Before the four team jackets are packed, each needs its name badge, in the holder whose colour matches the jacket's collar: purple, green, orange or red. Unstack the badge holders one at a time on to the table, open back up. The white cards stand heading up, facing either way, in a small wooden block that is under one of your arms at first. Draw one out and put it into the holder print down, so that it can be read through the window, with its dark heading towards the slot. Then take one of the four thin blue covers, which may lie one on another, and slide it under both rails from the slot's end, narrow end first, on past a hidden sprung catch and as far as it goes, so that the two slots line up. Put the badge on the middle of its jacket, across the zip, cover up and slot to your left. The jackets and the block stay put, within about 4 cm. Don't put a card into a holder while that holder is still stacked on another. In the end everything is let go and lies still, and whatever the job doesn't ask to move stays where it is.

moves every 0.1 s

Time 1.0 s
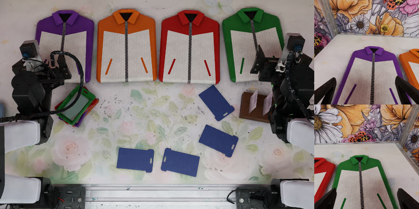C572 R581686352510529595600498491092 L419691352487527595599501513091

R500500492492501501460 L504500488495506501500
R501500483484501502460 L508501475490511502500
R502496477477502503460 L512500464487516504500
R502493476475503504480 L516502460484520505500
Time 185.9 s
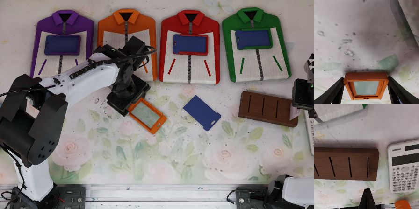C572 R595698311501600499598498481000 L481716319515598486565501576066

hold
R499496500
R500492500
R500487500
R500482501
R500477502
R500474502
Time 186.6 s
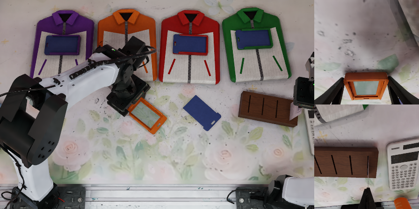C572 R595695311501600498598499481000 L481716319515598486565501576066

R500471501
R500468500
R500464499
R500462498
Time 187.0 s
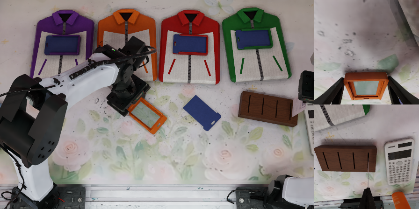C572 R595687312501600499598499481000 L481716319515598486565501576066

R487468496505494500500
R474475494509488501500
R461485492512484501500
R454493492514481502500
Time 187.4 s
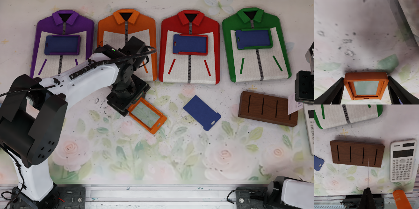C572 R588682310499600506600501491000 L481716319515598486565501576066

R465497496512485502500
R467499502514486502500
R465499506516486502500
R468499505515487501500
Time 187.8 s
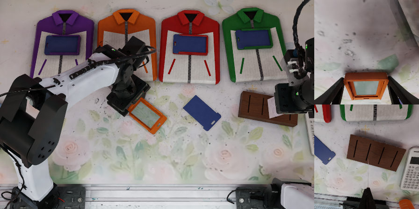C572 R576684308495599514600504508000 L481716319515598486565501576066

R465497506516487502500
R464497508517487503500
R468497507515489503500
R466496507516488503500
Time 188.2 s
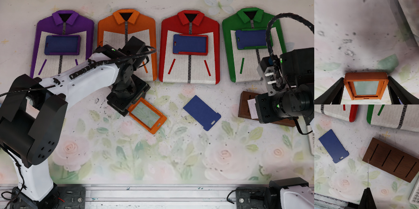C572 R565686307490597523597504524000 L481716319515598486565501576066

R463496509518488504500
R466496508517489503500
R465495509518489503500
R463493512519489504500
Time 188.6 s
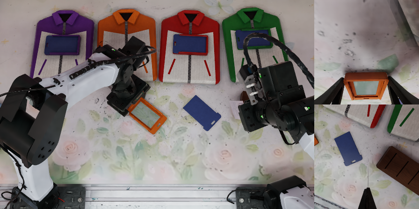C572 R554688305483594531592504539000 L481716319515598486565501576066

R468493512518490503500
R466492513519490504500
R463491514520490505500
R466490513519491504500
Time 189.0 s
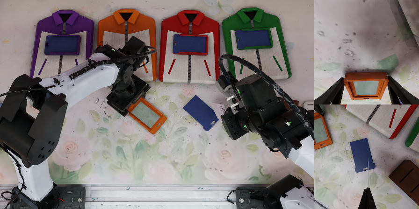C572 R542691304475590537585501553000 L481716319515598486565501576066

R479488514522476494500
R491485517526461484500
R496485516530445475500
R497486513532436469500
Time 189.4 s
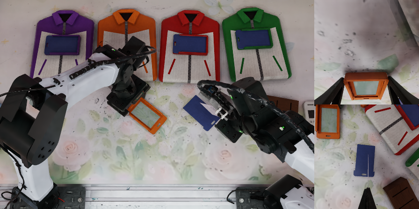C572 R539691306473587541564485575000 L481716319515598486565501576066

R497487511533432466500
R497487510533430465500
R483489509532444475500
R468492508529458486500
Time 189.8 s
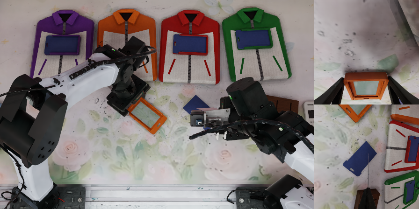C572 R537690307470586543493454588000 L481716319515598486565501576066

R467492507523473495500
R462491510522480500500
R459490512522484503500
R462490512519487504500
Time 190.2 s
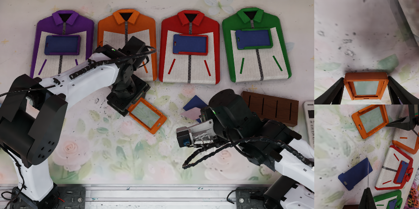C572 R527692306463581545471444578000 L481716319515598486565501576066

R460489511520487506500
R456486513521487507500
R460486511519489507500
R457486510520488508500
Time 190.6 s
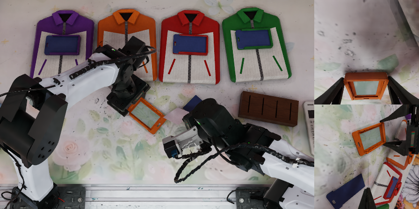C572 R515695305454575547459435564000 L481716319515598486565501576066

R455485511521488509500
R459485510519489508500
R459487510519488509500
R461487511520488510500
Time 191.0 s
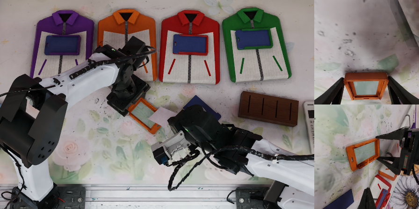C572 R505698305446569548453428550000 L481716319515598486565501576066

R466488510518490509500
R471490512514493509500
R475487515511497509500
R478489515509499509500
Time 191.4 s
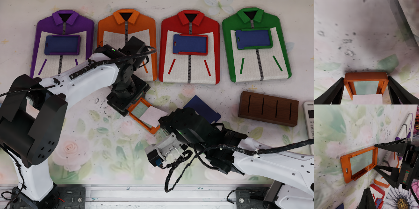C572 R499702306441565548450424542000 L481716319515598486565501576066

R481489514508500508500
R483487513507500508500
R485486511507500508500
R486487511507500508500
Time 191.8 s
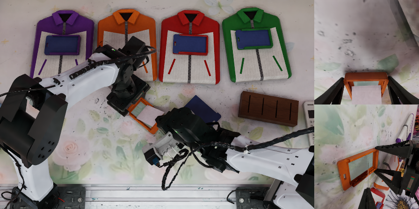C572 R497704307441564548450423541000 L481716319515598486565501576066

R487488510506500507500
R488491510506500506500
R490491508505500506500
R491490507505501505500
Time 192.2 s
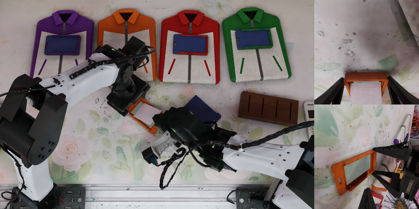C572 R495704309439562550452421539000 L481716319515598486565501576066

R493490506504501505500
R494490505504501504500
R495489506504501504500
R495489505504501504500
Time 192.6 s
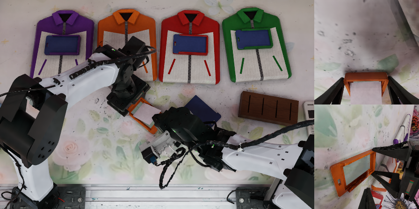C572 R495704309439561550452421538000 L481716319515598486565501576066

R495490505504501504500
R496491505503501503500
R497493504502501502500
R499496502
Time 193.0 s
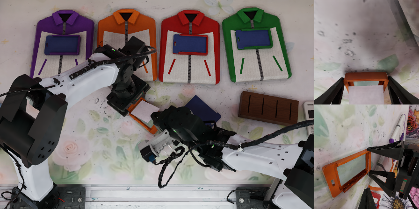C572 R494703310437558551455419537000 L481716319515598486565501576066

R499497502
R499498501
R499498501
R499498500
R499498500
R499498500
R499498500
R499498500
R499498500
R499498500
R499498500
R498497500
R497497499
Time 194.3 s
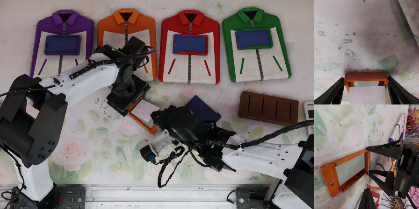C572 R494702310437558552455418536000 L481716319515598486565501576066

R498498499
R500501498
R502505499
R502508499
R502510500
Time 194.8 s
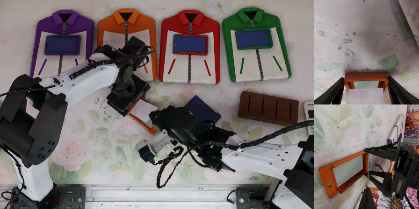C572 R493701310437557552455418536000 L481716319515598486565501576066

R502512499
R502512499
R503511499
R504509498
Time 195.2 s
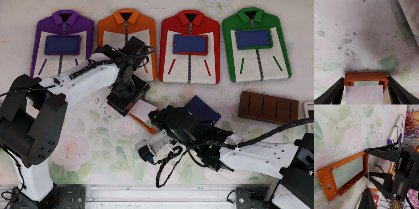C572 R492702310436557552456418535000 L481716319515598486565501576066

R504509498
R504510498
R504510498
R504510498
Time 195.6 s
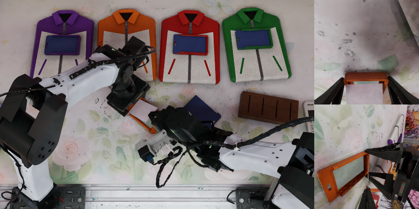C572 R492703310436557552456418535000 L481716319515598486565501576066

R504507498
R503505498
R503505498
R503505499
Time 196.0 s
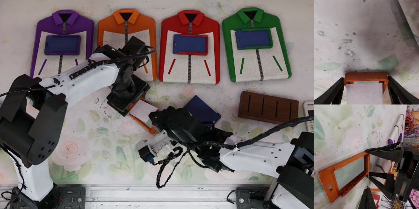C572 R493703310436556552457417536000 L481716319515598486565501576066

R503505499
R502505499
R503505499
R503505499
R502504499
R502504499
R502504499
R502504499
R502504499
R502504499
R501499500
R499494501
R501492500
R502491500
R504492500
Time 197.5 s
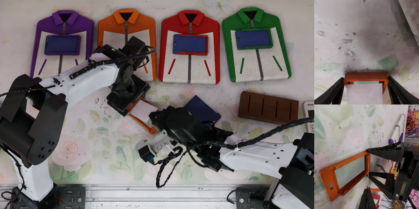C572 R493703310437558552455419537000 L481716319515598486565501576066

R504494501
R501494501
R497489502502499504500
R496490501502499504500
R496490502502499504500
R497490502502499504500
R497490502502499504500
R496491501502499504500
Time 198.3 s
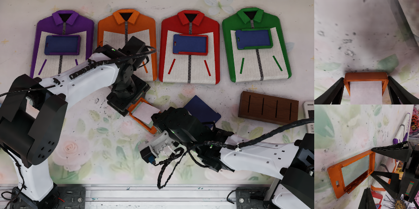C572 R494705309439561551453420538000 L481716319515598486565501576066

R496490501502499504500
R496491502502499504500
R496491502502499503500
R496491502502499503500
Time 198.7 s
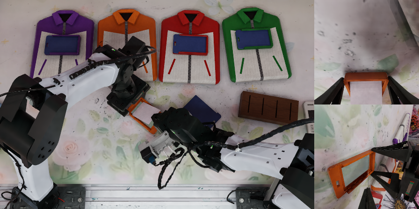C572 R494705309439560551453420538000 L481716319515598486565501576066

R496491502502499503500
R496491502502499503500
R496491502502499503500
R496492502502500503500
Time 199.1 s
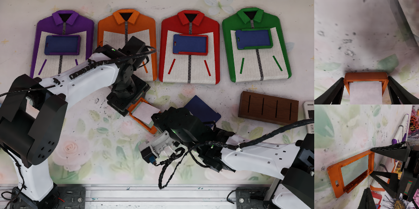C572 R494704309438560551453420537000 L481716319515598486565501576066

R497493502502500503500
R497495502
R497495501
R498496501
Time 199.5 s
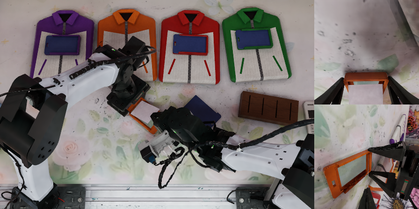C572 R494703310437558552455419536000 L481716319515598486565501576066

R499498500
hold
hold
R502503499
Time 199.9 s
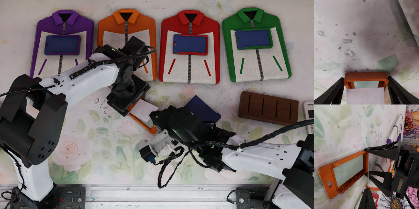C572 R493702310436556552456417535000 L481716319515598486565501576066

R502503499
R502503500
R502503500
R502503500
R501502499
R501502500
R501502501
R502502502
R501502501
R501503501
R501503501
R501503501
R501503501
R501503501
R501503501
R500502500
R500502500
R500502499
R500502499
hold
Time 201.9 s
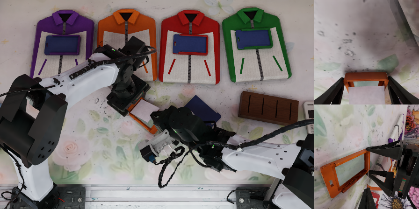C572 R494703310437557552455418536000 L481716319515598486565501576066

hold
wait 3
R499501500
R499503500
R500504500
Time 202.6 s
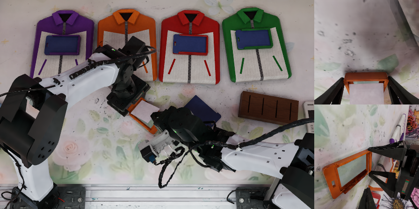C572 R494704310437558552455418536000 L481716319515598486565501576066

R499504500
R498501501
R498499501
R498498501
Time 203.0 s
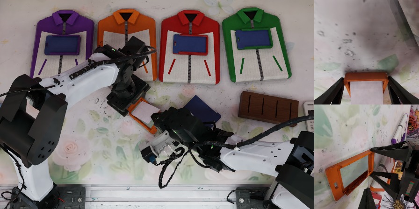C572 R494705310437558552455419536000 L481716319515598486565501576066

R499498501
R499498501
R499498501
R499498501
hold
